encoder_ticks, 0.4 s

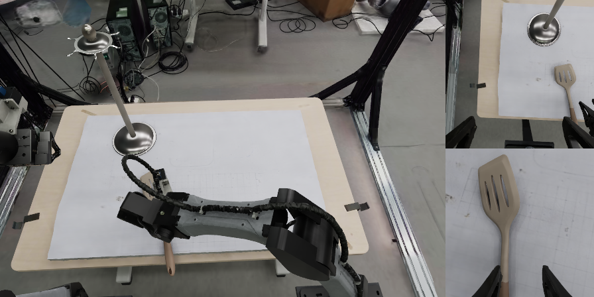R joints 70 122 93 -41 26 52, 236 113 77, 52 13 -85, 23 -97 0, 45. L joints 14 78 97 -83 5 10, 277 361 313, 45 2 -89, 4 -100 0, 93. Camera -63 -16 810, 56 -3 -83, -5 -100 0
2842,3441,3107,1579,2348,2636,45,2204,2932,3155,1098,2108,2164,93

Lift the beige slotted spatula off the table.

2859,3500,3174,1561,2374,2656,45,2204,2932,3155,1098,2108,2164,93
